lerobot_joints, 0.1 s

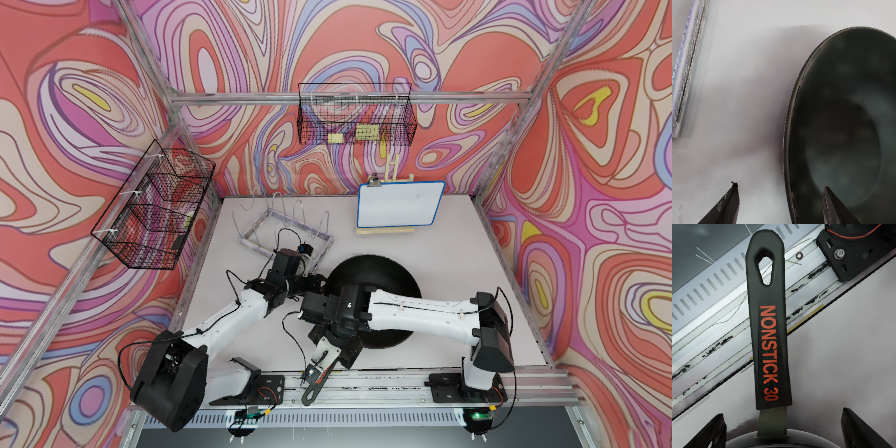R joints 76 105 92 -67 -11 -68, 65 75 138, -15 21 -97, 59 80 9, 71. L joints -26 71 39 -14 18 -19, 274 109 108, 44 -57 -70, -37 -82 43, 49. Camera -122 58 884, 63 0 -78, -1 -100 0
{"right_j1.pos": 75.6, "right_j2.pos": 105.3, "right_j3.pos": 92.3, "right_j4.pos": -67.3, "right_j5.pos": -11.0, "right_j6.pos": -67.9, "right_grip.pos": 81, "left_j1.pos": -26.4, "left_j2.pos": 71.4, "left_j3.pos": 38.6, "left_j4.pos": -14.3, "left_j5.pos": 18.4, "left_j6.pos": -18.8, "left_grip.pos": 57}

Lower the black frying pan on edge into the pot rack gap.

{"right_j1.pos": 76.8, "right_j2.pos": 108.9, "right_j3.pos": 94.9, "right_j4.pos": -71.2, "right_j5.pos": -12.9, "right_j6.pos": -67.4, "right_grip.pos": 80, "left_j1.pos": -26.4, "left_j2.pos": 71.4, "left_j3.pos": 38.6, "left_j4.pos": -14.3, "left_j5.pos": 18.4, "left_j6.pos": -18.8, "left_grip.pos": 57}
